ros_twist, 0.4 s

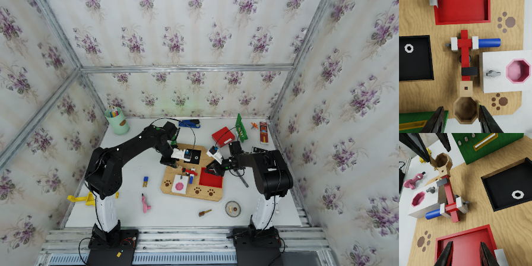R 314 -108 62, 6 86 -50, 87 -30 -40, 30. L 322 57 107, -7 -32 -95, -98 19 0, 41. Camera -127 -60 887, 64 -1 -77, -1 -100 0

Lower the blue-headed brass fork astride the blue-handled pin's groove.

right_twist: {linear: {x: 0.000, y: 0.000, z: 0.000}, angular: {x: 0.00, y: 0.00, z: 0.00}}
right_gripper: {position: 0.030}
left_twist: {linear: {x: 0.009, y: 0.066, z: 0.058}, angular: {x: 0.18, y: 0.27, z: 0.68}}
left_gripper: {position: 0.041}
